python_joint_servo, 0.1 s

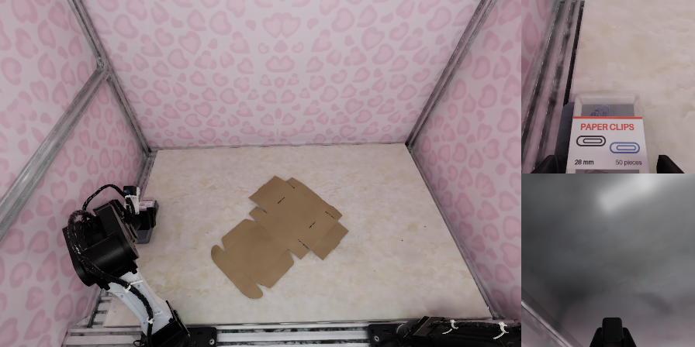R joints -146 107 64 -49 -3 61, -252 -484 17, 4 -2 -100, 45 89 1, 11. L joints 35 108 45 23 28 21, 401 491 45, 82 0 -58, 1 -100 1, 69. Camera -131 72 866, 64 1 -76, -1 -100 -2
right.servo_j([-2.552, 1.866, 1.117, -0.855, -0.046, 1.067])
right.gripper.move(0.011)
left.servo_j([0.613, 1.878, 0.779, 0.394, 0.494, 0.367])
left.gripper.move(0.069)

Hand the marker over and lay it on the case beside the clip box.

right.servo_j([-2.540, 1.830, 1.161, -0.936, -0.037, 1.072])
right.gripper.move(0.000)
left.servo_j([0.606, 1.810, 0.797, 0.308, 0.488, 0.368])
left.gripper.move(0.070)
